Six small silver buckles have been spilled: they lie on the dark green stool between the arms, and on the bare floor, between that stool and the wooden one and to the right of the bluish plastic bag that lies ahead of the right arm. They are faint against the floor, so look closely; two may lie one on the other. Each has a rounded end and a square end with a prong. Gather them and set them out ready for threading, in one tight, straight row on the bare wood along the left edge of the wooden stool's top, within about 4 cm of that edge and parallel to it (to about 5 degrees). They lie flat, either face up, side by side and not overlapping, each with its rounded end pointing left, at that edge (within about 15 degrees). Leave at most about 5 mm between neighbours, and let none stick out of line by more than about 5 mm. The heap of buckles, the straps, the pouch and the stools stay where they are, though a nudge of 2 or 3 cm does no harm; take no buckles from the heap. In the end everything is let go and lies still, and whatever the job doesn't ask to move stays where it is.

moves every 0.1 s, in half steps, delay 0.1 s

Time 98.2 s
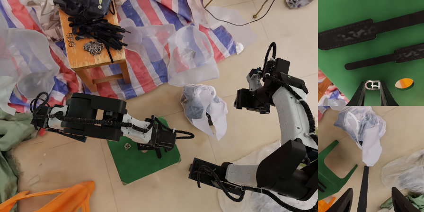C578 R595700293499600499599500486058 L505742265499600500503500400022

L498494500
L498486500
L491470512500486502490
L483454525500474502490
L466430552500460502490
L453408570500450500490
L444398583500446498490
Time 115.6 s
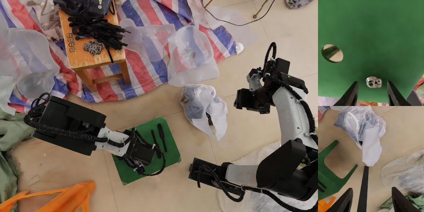C578 R595700293499600499599500486058 L487741256500600500415500447043

L496510502
L494510502
L494508502
L496506502
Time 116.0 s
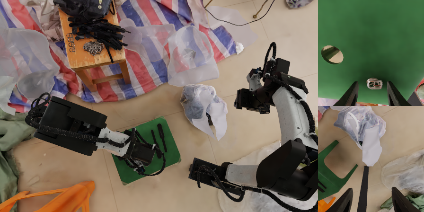C578 R595700293499600499599500486058 L487741256500600500415500448043

L496504500
hold
hold
hold
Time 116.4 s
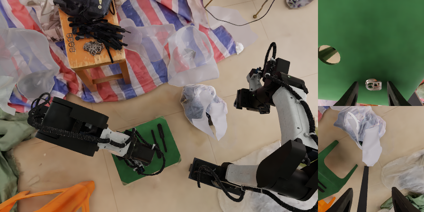C578 R595700293499600499599500486058 L487742256499600501415499448043

hold
L500500500500500500460
L500500500500500500460
L500492500500500500478
L500484500500500500478
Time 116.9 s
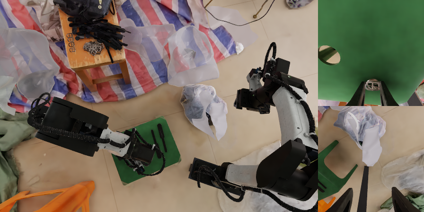C578 R595700293499600499599500486058 L487742256499600501415500448022

L500472500500500500478
L500460500
L500452500
L502450500
L504460500
L504470500
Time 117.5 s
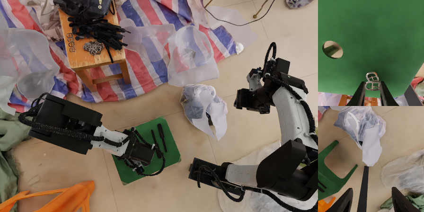C578 R595700293499600499599500486058 L486738256499600501415499448022

L506476498
L508476498
L512476497
L512478495
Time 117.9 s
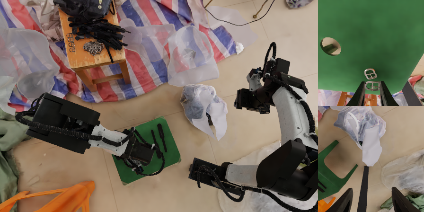C578 R595700293499600499599500486058 L485737256497600501415499448022

L512486495
L504494500
hold
hold
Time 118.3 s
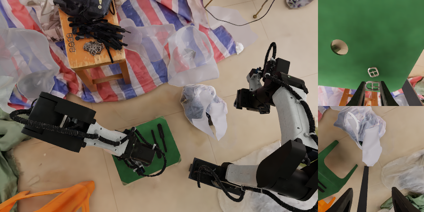C578 R595700293499600499599500486058 L487735256499600501415500448022

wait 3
L502492506500486500490
L503484512500474500490
L503476526500462500490
L504470538500454500490
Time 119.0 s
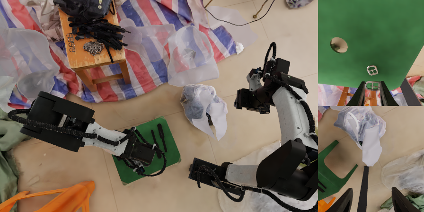C578 R595700293499600499599500486058 L486734256499600501416499445022

L503468554500446500490
L499466562500444502490
L491466570500440502490
L485466573500438504490
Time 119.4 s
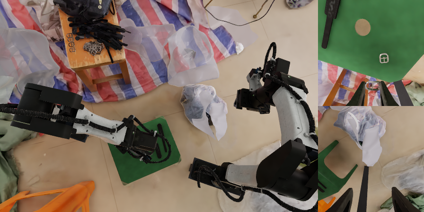C578 R595700293499600499599500486058 L488728264501600500432501427022

L479468573500438504490
L475472573500440506490
L469474572500440508490
L467474572500440508490
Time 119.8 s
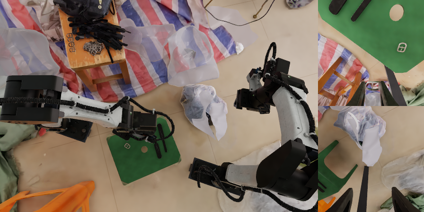C578 R595700293499600499599500486058 L487722276502600500456501410022

L467474570500438506490
L467472570500438504490
L467472570500440504490
L465472570500440504490
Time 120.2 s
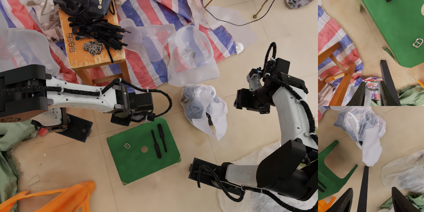C578 R595700293499600499599500486058 L483718288500600500484500401022

L465474568500440504490
L465474568500440502490
L461474566500440502490
L459474566500440502490
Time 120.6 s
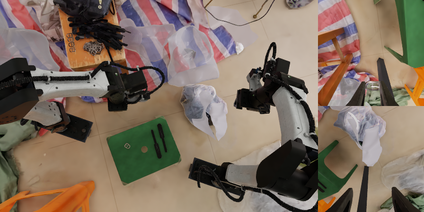C578 R595700293499600499599500486058 L478714298499600500510500400022

L457476564498440502490
L455478562498442502490
L451482560500442502490
L449482558500442500490
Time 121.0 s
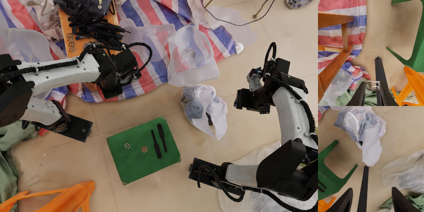C578 R595700293499600499599500486058 L470710310499600500542500409022

L447484557500442500490
L447484557500440500490
L447486555500442500490
L445488555500442500490
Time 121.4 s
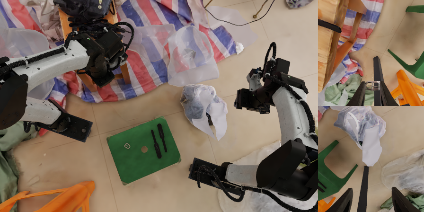C578 R595700293499600499599500486058 L461708319499600499566500425022

L442492553500442500490
L440496551500440500490
L438502549498440500490
L438506547498440502490
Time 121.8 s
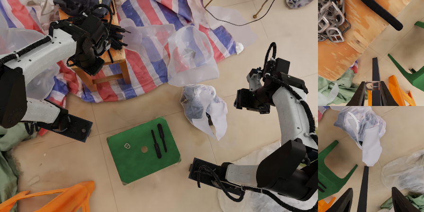C578 R595700293499600499599500486058 L453706327500600500583500444022

L438512547496442502490
L440516543496442502490
L444518543496440500490
L452520540498442500490
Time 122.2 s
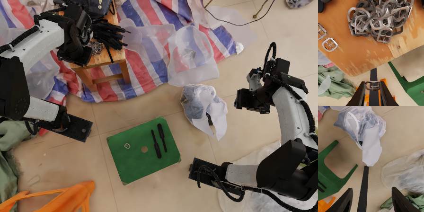C578 R595700293499600499599500486058 L441706334499600499596500473022

L470518533500456500490
L475518531502460500490
L480518533504464500490
L478518537504464500490
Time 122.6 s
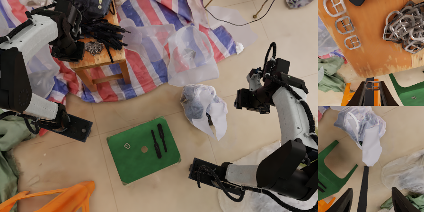C578 R595700293499600499599500486058 L436708336499600497600501493022

L482520537504466500490
L486520537504468500490
L488520535504470500490
L489518531504474500490
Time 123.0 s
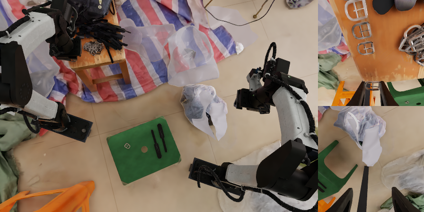C578 R595700293499600499599500486058 L433709338499600497600501505022

L491518530506470500490
L494520532506464500490
L493520530504470500490
L495518526504476500490
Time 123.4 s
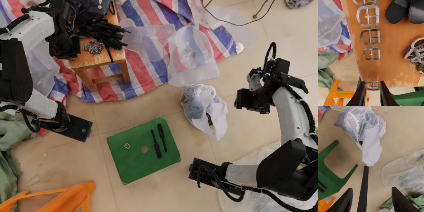C578 R595700293499600499599500486058 L432710340499600497599501515022

L497514524504484500490
L497512522504488500490
L497510520504490500490
L497512520504490500490
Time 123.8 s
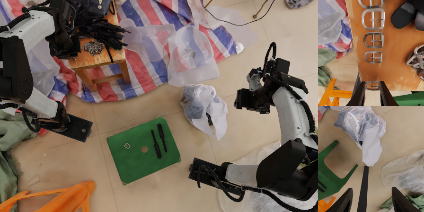C578 R595700293499600499599500486058 L432711341499600497598501521022

L497510516504492500490
L499506512502494500490
L500502506
hold
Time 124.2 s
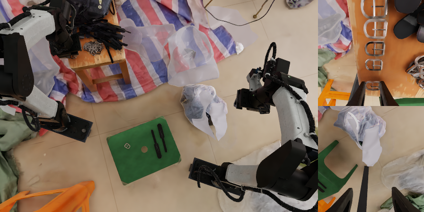C578 R595700293499600499599500486058 L432712343500600498597501525022

hold
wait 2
L500502502
L498506506500502500490
L498506508
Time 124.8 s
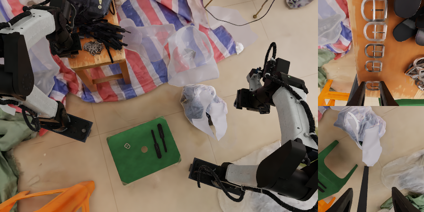C578 R595700293499600499599500486058 L432713343500600499597501526022

L498506510500504500490
L499504512
L499502512
L498500508
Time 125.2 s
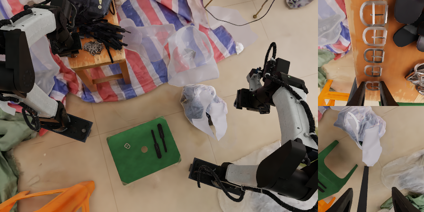C578 R595700293499600499599500486058 L432714344500600498597501526022

L498500506
L498500504
hold
hold
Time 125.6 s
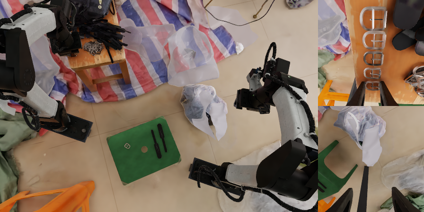C578 R595700293499600499599500486058 L432714345500600499596501526022

hold
L500500502500506500514
L500500500500504498511
L500500500500504498510
hold
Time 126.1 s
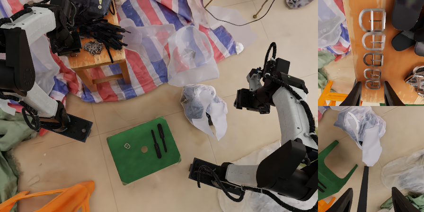C578 R595700293499600499599500486058 L431714345500600499597501525033

hold
hold
L502496500
L502492502
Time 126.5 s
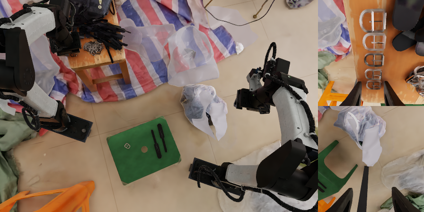C578 R595700293499600499599500486058 L431714345500600499597501524033

L502474502
L502458500
L502464492496546500500
L499474482494592502500
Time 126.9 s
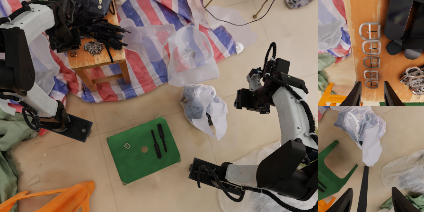C578 R595700293499600499599500486058 L431711349500600501598500522033

L499484476494632502500
L499486478496652502500
L499486482496662502500
L499486482498666502500
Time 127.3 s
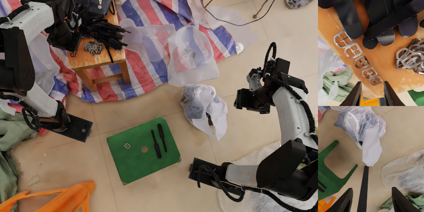C578 R595700293499600499599500486058 L431710348500600500594500465033

L499486482498668502500
L499486482498670502500
L507476480498636502500
L515464475498602502500
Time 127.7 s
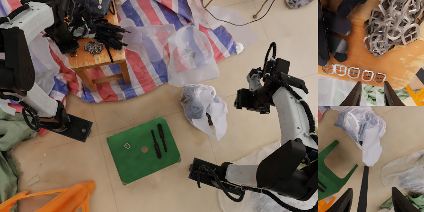C578 R595700293499600499599500486058 L431710348500600500541500409033

L532452464498574500500
L548444458498562500500
L563446445496558502500
L569452435494554502500
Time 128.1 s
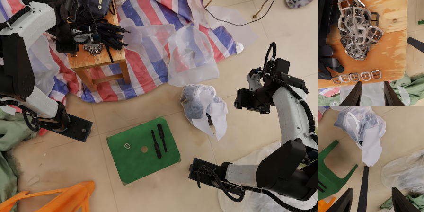C578 R595700293499600499599500486058 L436705346500600502502502400033

L549464440492540502500
L545470434492538502505
L549474430494540502505
L541478434494532502500
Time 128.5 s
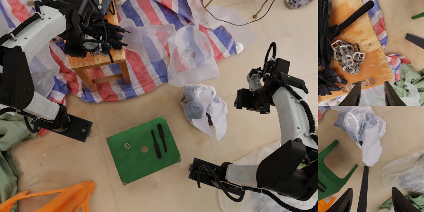C578 R595700293499600499599500486058 L446701341500600502479502402036

L544484424492536504500
L540494416490538504500
L528500421490532506500
L530504414490536506500
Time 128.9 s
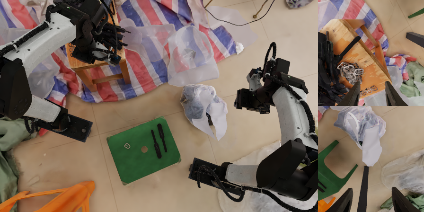C578 R595700293499600499599500486058 L456698335501600503459504409038

L530506412492538506500
L522506423492532506500
L524508419492534506505
L524512417494536506505
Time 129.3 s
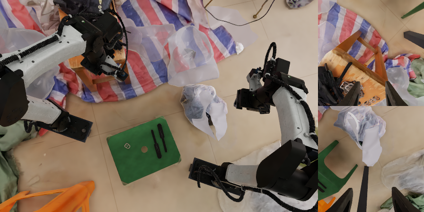C578 R595700293499600499599500486058 L464699326501600502442503418039

L514514425494530506500
L518516423496534506500
L521518427498536504500
L517518437498532502500
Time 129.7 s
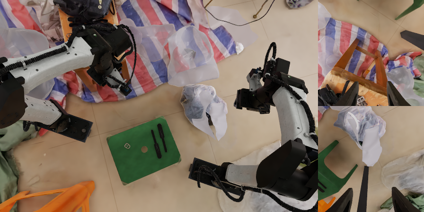C578 R595700293499600499599500486058 L470701316499600500428500430042

L519522433500534502500
L521524433500536500500
L515522439500532500500
L515526437500534500500
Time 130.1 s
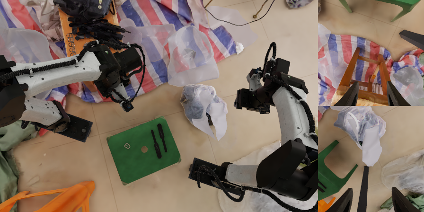C578 R595700293499600499599500486058 L475704308499600500417499444042

L517532433500536500500
L511530441500532502500
L511536435500536502505
L509544434500538504505
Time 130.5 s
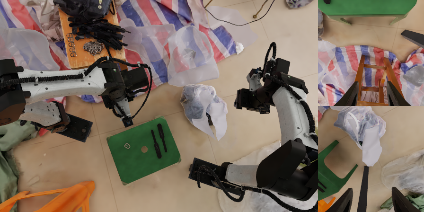C578 R595700293499600499599500486058 L480707297501600501407501463043

L503540442498532506500
L503544440500534506500
L505546438500536504500
L499542444500532504500
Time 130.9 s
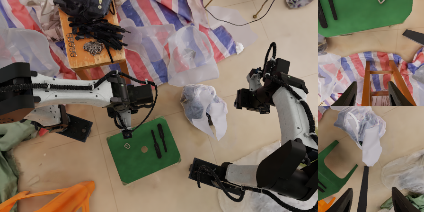C578 R595700293499600499599500486058 L483711290500600501402501478047

L497546440500536504500
L499548438500538502500
L494542448500532504500
L493548442500536504500
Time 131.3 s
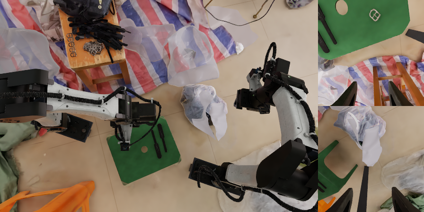C578 R595700293499600499599500486058 L486717280501600501400501498047

L493550440500538504500
L490546448500532504500
L485550445502538504500
L488548449502538502500
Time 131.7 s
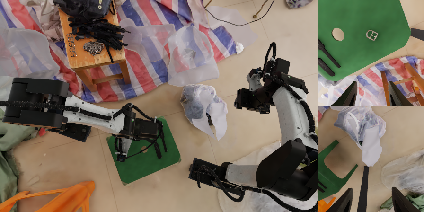C578 R595700293499600499599500486058 L488724270500600501402500520047

L486542459502532504500
L482540463502532504500
L483536471502532504500
L481536473502532504500
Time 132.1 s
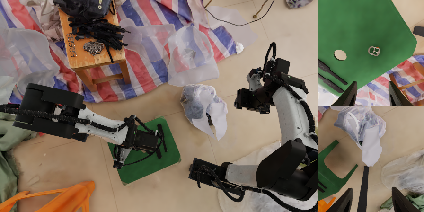C578 R595700293499600499599500486058 L489730263501600500407501536047

L477528481502524504500
L477524487502520504500
L477522489502518504500
L473526489502518506500
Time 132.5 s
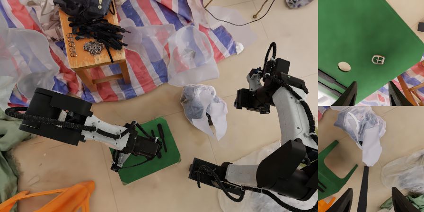C578 R595700293499600499599500486058 L490733259502600500412502547047

L469526489504518508500
L470522493504514508500
L470522495504518508500
L472522497502522508500
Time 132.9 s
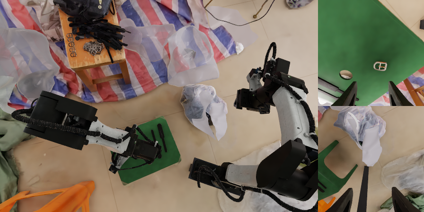C578 R595700293499600499599500486058 L490735257502600500415502553047

L472522497504522506500
L472518499502518506500
L472514501502512506500
L470512503504508508500
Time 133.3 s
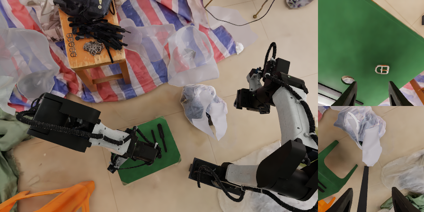C578 R595700293499600499599500486058 L490737256503600500420503560047

L468512506504504510500
L466512506504502510500
L468510506504502508500
L470508505504502508500
